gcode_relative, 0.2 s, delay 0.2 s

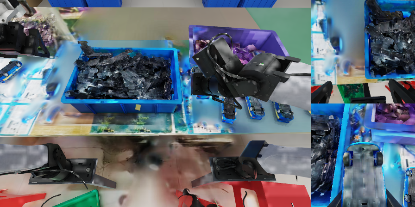R 249 -163 165, 66 3 -75, 2 -100 -3, 49. L 268 352 280, 43 -3 -90, -2 -100 2, 92. Camera -84 0 556, 54 -2 -84, -1 -100 1

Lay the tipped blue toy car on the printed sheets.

T1 G91 G1 X11.1 Y22.4 Z13.0 A4.3 B7.0 C-1.3 S6.5
T2 G91 G1 X1.2 Y-14.8 Z-6.0 A-1.3 B-3.9 C-4.3 S92.0
